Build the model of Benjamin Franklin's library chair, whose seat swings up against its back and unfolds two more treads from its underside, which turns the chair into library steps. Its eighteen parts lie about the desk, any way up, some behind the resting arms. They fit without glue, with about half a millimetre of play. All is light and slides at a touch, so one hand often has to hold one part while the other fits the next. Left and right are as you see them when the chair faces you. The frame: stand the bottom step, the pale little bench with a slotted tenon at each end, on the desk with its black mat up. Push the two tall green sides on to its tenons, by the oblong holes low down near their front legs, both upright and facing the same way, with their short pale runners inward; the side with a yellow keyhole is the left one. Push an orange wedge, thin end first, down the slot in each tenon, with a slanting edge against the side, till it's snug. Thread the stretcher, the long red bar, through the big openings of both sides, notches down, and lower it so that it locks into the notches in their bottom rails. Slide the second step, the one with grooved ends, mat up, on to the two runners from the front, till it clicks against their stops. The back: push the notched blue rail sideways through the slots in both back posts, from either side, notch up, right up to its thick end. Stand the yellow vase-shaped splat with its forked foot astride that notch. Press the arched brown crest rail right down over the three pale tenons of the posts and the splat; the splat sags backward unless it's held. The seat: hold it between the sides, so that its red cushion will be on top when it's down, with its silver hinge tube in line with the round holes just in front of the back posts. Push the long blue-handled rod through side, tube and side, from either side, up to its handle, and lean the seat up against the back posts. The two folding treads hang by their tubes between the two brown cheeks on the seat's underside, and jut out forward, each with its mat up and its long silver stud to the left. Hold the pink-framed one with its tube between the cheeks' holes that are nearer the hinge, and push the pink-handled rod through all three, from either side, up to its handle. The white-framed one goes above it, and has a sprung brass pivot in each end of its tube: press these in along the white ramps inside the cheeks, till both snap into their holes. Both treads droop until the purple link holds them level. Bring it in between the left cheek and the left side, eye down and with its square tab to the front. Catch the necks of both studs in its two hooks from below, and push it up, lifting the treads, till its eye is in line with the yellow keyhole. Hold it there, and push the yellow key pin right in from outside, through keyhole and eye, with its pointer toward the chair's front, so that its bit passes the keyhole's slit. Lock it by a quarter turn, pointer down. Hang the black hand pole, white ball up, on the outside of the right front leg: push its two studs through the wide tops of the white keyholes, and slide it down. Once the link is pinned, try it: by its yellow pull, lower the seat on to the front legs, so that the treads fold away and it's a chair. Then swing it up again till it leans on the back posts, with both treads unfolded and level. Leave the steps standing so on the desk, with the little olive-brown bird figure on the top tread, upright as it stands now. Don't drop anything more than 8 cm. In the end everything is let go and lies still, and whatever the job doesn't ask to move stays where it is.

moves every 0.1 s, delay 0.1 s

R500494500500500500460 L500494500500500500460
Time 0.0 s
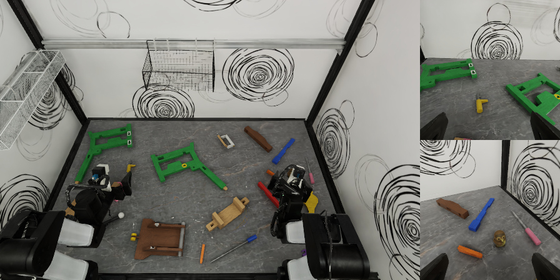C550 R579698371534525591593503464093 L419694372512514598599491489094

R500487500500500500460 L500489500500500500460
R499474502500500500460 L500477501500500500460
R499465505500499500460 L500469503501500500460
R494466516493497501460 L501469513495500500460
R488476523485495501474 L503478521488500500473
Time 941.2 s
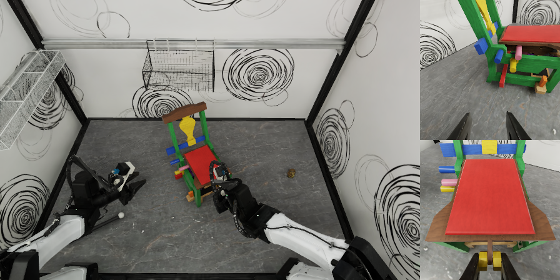C550 R510691354463555575589498545022 L442689365562536570571510431041

R498467502 L422560487473488540500
R498463505503499501500 L421557468467493540500
R497462507503499501500 L424555453463498538500
R496462509504499501500 L432547435458504534500
R494461511505499502500 L439540423454509530500
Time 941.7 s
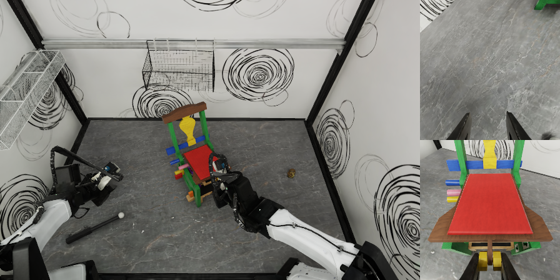C550 R509682355463555575589498545022 L410703363523574563574529440041

R493462514505499502500 L452529414453513522500
R492464515504499502500 L461520410453516516500
R492468516503499501500 L475512412456517509500
R492472516503499500500 L484506417458518504500
R491475516502499500500 L495509430465516500500
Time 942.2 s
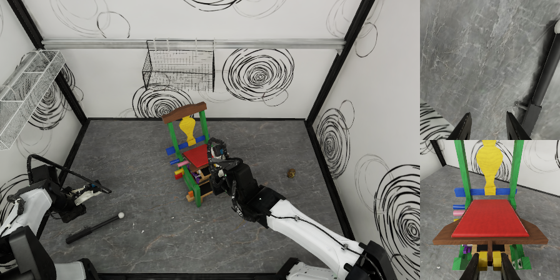C550 R506668361462548579589498545022 L388709340501597523562518423041

R491477517502499500500 L500513441471513497500
R491478519502498500500 L506518457479510496500
R490480519501498500500 L508521468484506495500
R490481520501498500500 L511519475488504495500
R489482520501499500500 L510514479490502495500
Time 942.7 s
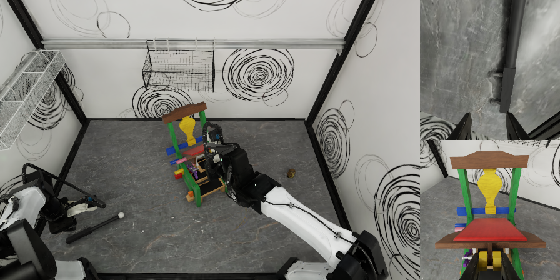C550 R502659369461544581589498545022 L385712328499600502552502415041

R489484521501499500500 L509509483492501495500
R488485521501499500500 L509508484493501495500
R488486522502498500500 L509508484492501495500
R488487523502498501500 L509508484492501495500
R487489524 L510508483492500495500
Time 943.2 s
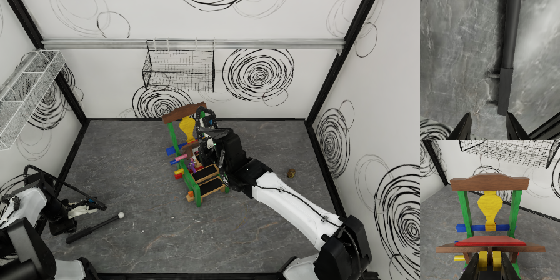C550 R497653377460541582590498544022 L385713327499600501551502414041

R486489525502499501500 L509507484492500495500
R485491526502499501500 L509507483492500495500
R486492526503499501500 L510507483492500495500
R486494526503499501500 L509507483492500495500
R485495527503499502500 L510507483492500495500
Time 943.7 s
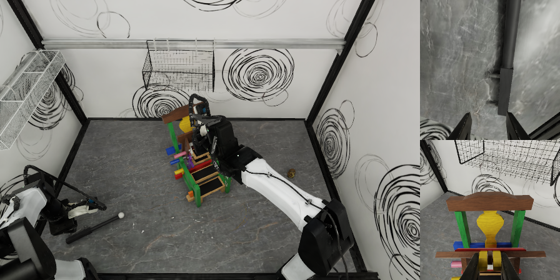C550 R492650387460538583590498544022 L385713327499600501551502414041

R485497527503499501500 L510508483492500495500
R485499527503499501500 L510507483492500495500
R486502526 L510507483492500495500
R486505526 L510507483492500495500
R490504518 L509507483492500495500
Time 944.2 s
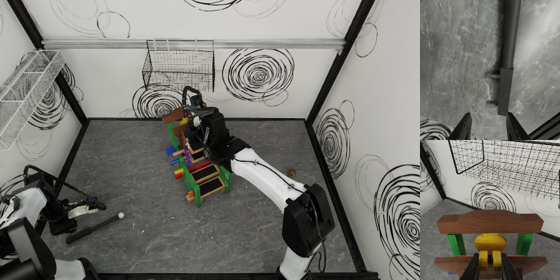C550 R486650398459534585590498544022 L385713327499600501551502414041

R494503510 L510507483492500495500
R498502503 L509507484493500495500
R499501501 L509507485493500495500
R499501501 L509506485493500496500
R499501501 L509506486493501496500
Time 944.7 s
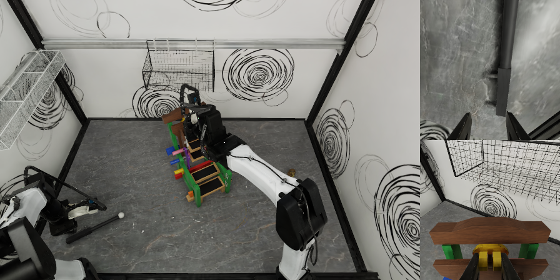C550 R485651401459533585590498544022 L385713327499600500551501414041

R499501501 L509506486493501496500
R499502501 L509506486493500496500
R499501501 L509506486493500496500
L509506486493501496500
L509506486493501495500
L509506486494500495500
L509506486494500495500
L509505487494500496500
L509505487494501496500
L509505487494501496500
L509505487494501496500
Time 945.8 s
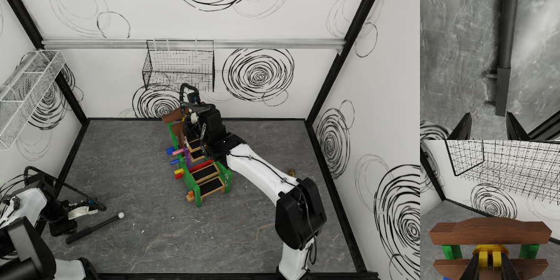C550 R484651401459534584590498545022 L385713326500600500551500414041

L509505487494501496500
L509505487494501496500
L508504489494500496500
L506503492496500497500
L504502496498500498500
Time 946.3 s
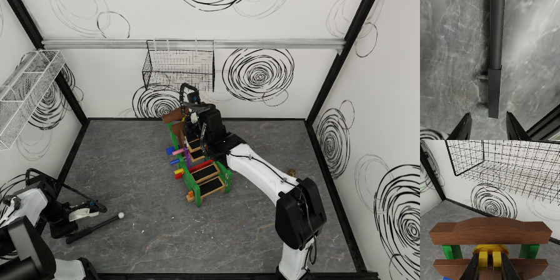C550 R484651401459534584589498545022 L386714324502600496551496414041

L502500498
L502500498
L502500499
R499501502
R498502504
R498502505
R498502506501500501500 L502500499
R498502505
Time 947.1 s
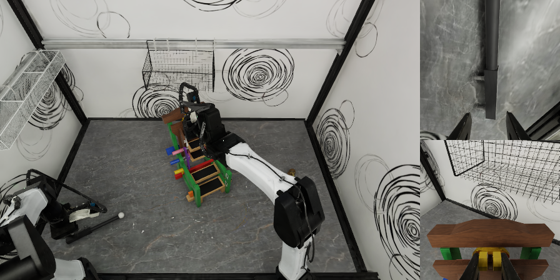C550 R484651402458534584589498545022 L387715323503600495551494414041

R497502506
R497502507
R497502507
R498502506
R498503506
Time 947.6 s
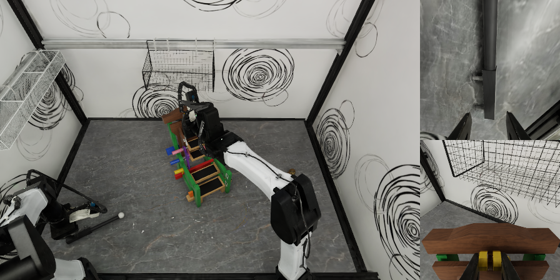C550 R483652405458534584589498545022 L387715323503600494551494414041

R499502504
R499501503
hold
hold
R500501501501501500525 L500503500
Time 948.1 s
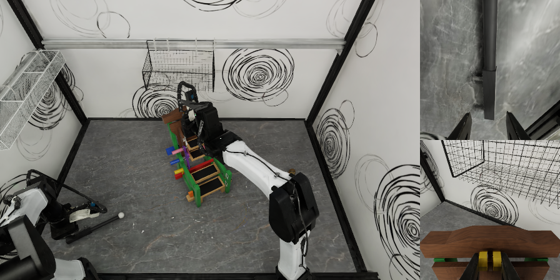C550 R482652406458533584589498545022 L387715323503600495551494414041

R500501501501501500525 L500506500499500500500
R501501501501501500515 L500510500499501499500
L499513502
R502500501 L498515502
R502500502 L497515504
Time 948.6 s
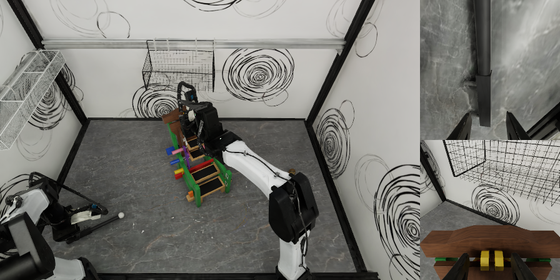C550 R482653405457534584589499546046 L388718322505600492550491414041

R505498496 L496514505
R508496491 L496514505
R511494484 L496511505
R514488479 L496508505
R515482478 L496506506
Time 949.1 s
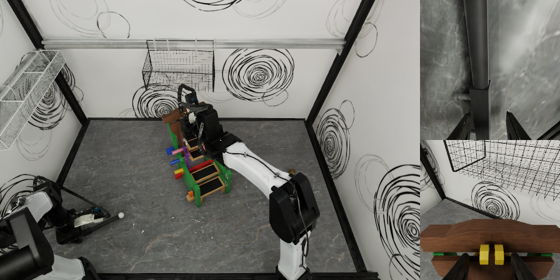C550 R483655404457535583589498546046 L389722321505600492550490414041

R514480481502502502500 L496504505
R513483483502502501500 L497503504
R511489485 L497502503
R510492485 L497502503
R509493487 L497502502
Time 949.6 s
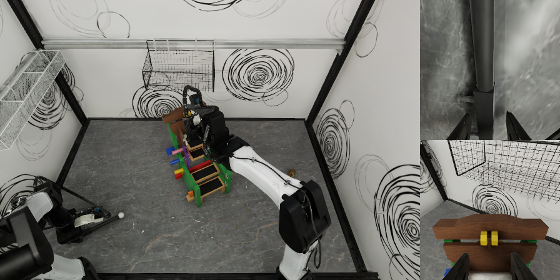C550 R486651399457533584589498546046 L388723322505600493550491414041

R509493486 L497502502
R509492485 L498502502
R509492486 L498501502
R508492488 L497501502
R507493490 L497501502
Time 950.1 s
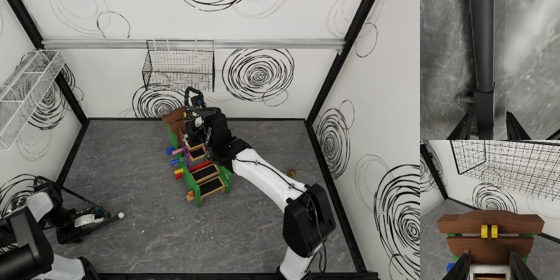C550 R487650397457533584589498546046 L388723322505600493550492414041

R506495492 L497501502
R506496492 L498501502
R506495492 L497501502
R506495492 L498501502
R506495492 L498501502
R506495492 L498501502
R506495492 L498501502
R505494494 L498501502
R505496495 L498501502
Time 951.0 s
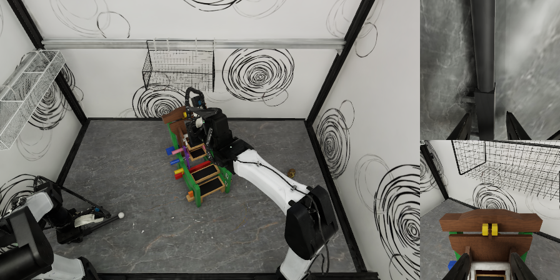C550 R488649396457533584589498546046 L388723322505600493550492414041

R505497496 L498501501
R505497496
R505497496
R505497496
R505497496
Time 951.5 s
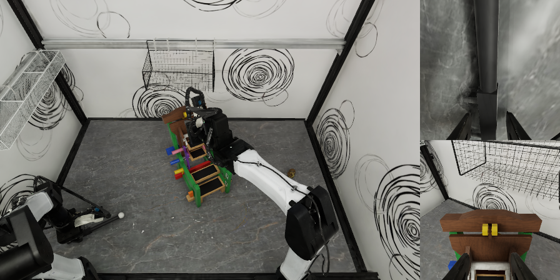C550 R488649396457533584589498546046 L388724323504600494550492413041

R504496496
R502497498
hold
hold
hold
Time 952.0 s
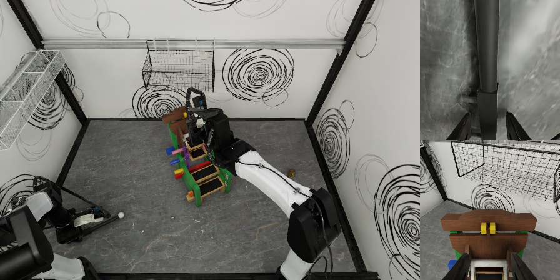C550 R489648395458532585589498545046 L388724322504600494550492414041

hold
L500500500499500500460
L500500500499500500460
L500499500499500500480
L500499500499500500484
L500499500499500500484
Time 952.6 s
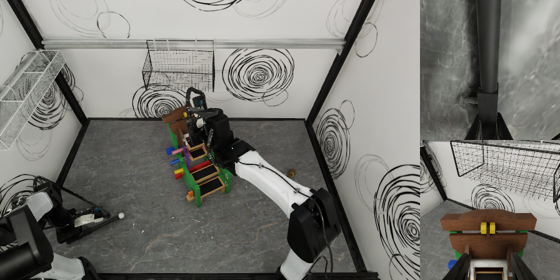C550 R489648395458532585589498545046 L388724322505600493550492414016

L500499500499500500484
hold
hold
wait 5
R503498495
R508494485
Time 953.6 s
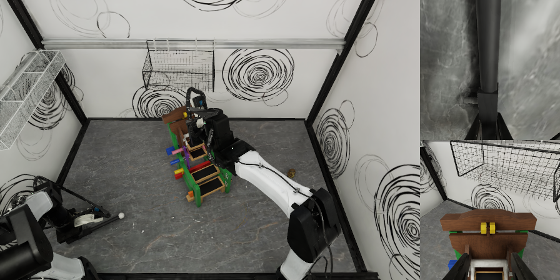C550 R489648395458533585590498545046 L388724322505600493550491414016

R511491479
R510486483
R506483491503500502500 L498499501
R503490497 L498499502
R501496500 L498500502
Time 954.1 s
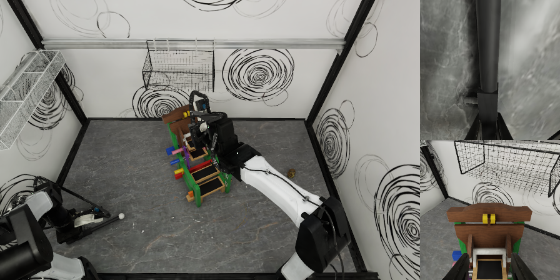C550 R491647390458533585589498545046 L388724322505600492550491414016

R501496500 L499500502
R501495500
R501495500
R501495500
R501495500
R501495500
R501495500
R501495500
R501495500
R501495500
R501495500
R501496500
R500497500
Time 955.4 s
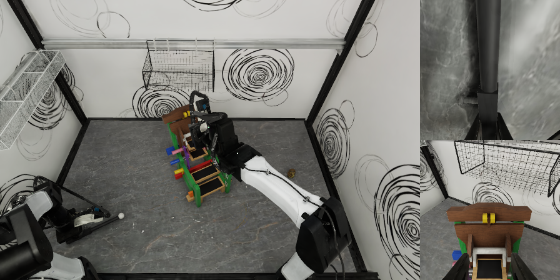C550 R491647389458533585589498545046 L388724322505600492550491414016

hold
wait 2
R508507503496501500492 L500489501
R516515504493502500492 L500478501
R529529504485504500495 L516472506500503499490
R541541503479505499500 L533471509498507498490
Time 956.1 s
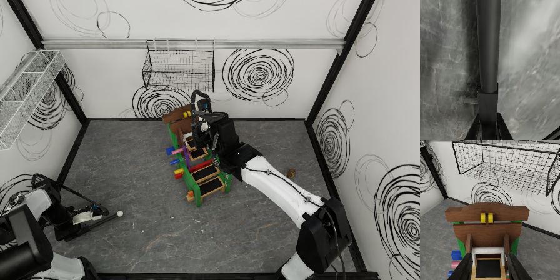C550 R493647390460534585590499543038 L387721324504600494550493414016

R553554497471507500500 L556477508495511496490
R558563490465507502500 L568482506493511495490
R561567479461509505500 L575485498492511495490
R562567470458510508500 L577484493491509495490
R559564457455512511500 L576484488493510497490
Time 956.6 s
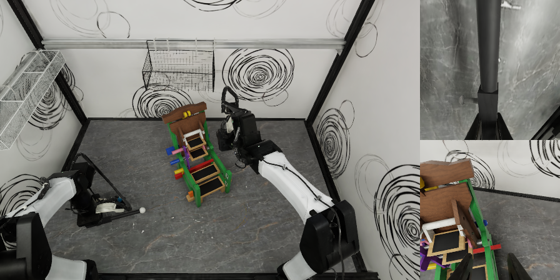C550 R517663391471559575595512528038 L409713331502599490528490405016

R557559449454514514500 L575485486495511499490
R550552440454517518500 L574487488499514500490
R545547434454518520500 L572487492504515501490
R536538429454520523500 L571487495508515500490
R529530427455521524500 L570487495511515499490
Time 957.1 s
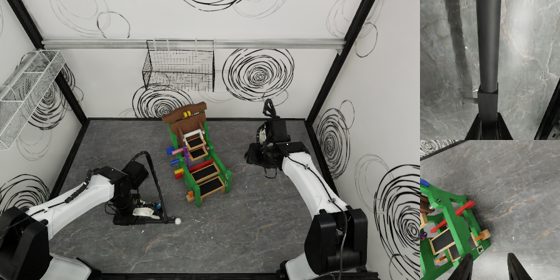C550 R542680377473584547594534492038 L442707329500600492500492400016

R520521426457523526500 L569488498513510498490
R513514426458524527500 L570488501515506498490
R506506431461524528500 L570490511516494498490
R501500436463523528500 L571493519518484498490
R495496444467521526500 L571498525518474496490
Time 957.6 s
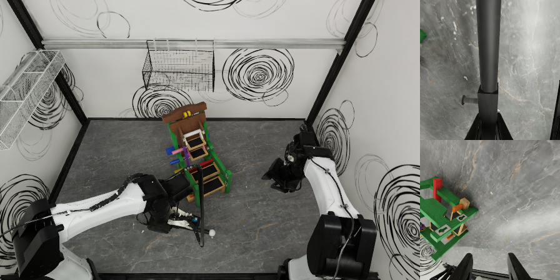C550 R554686357460590520573544447038 L472702327501600507483507402016

R491493450470520525500 L570501526519469495490
R484498460475515521500 L566504522519468493490
R480503468480512518500 L564505519519468491490
R478507477485507514500 L556506512517471490490
R479508485489505511500 L551505510516473489490
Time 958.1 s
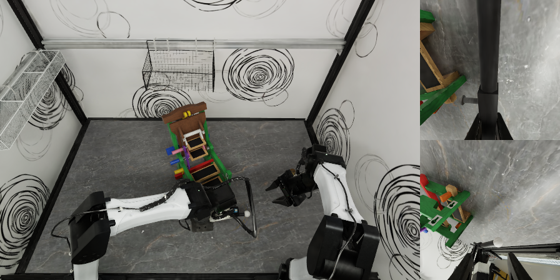C550 R554687346446584509550540423038 L501704333501596527513527405016

R484504491492503508500 L540504508514477490490
R487501493494502507500 L535504507512480490490
R490498493495501506500 L525503506510485492490
R492498492495500506500 L520502506509488493490
R492498491495500506500 L512501506507491495490
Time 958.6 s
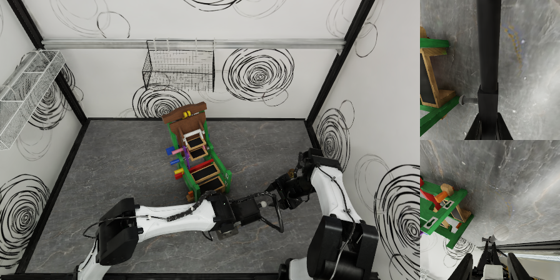C550 R552689345444582508546539420038 L516707332504592539536535414016

R491498491494500506500 L508499507506494497490
R491498491494500506500 L504499507505496498490
R492498491494500506500 L503499507504498499490
R492498491494500506500 L502499506504498499490
R492498491495500506500 L502500506504499499490
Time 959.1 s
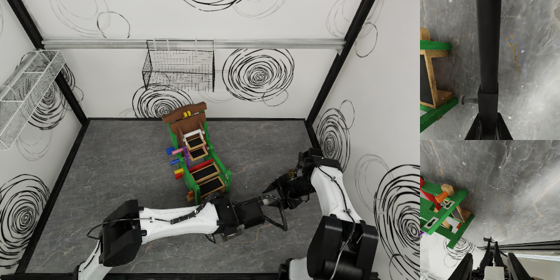C550 R552689345444582508546539420038 L518707332504591542542536417016

R492498491495500506500 L502500506504499499490
R492498491494500506500 L502500505504499500490
R492498490494500506500 L501500505503499500490
R492498490494500506500 L501500505503499500490
R492498490494500506500 L501500505503499500490
R492498490494500506500 L501500505503499500490
R492498490494500506500 L501500505503499500490
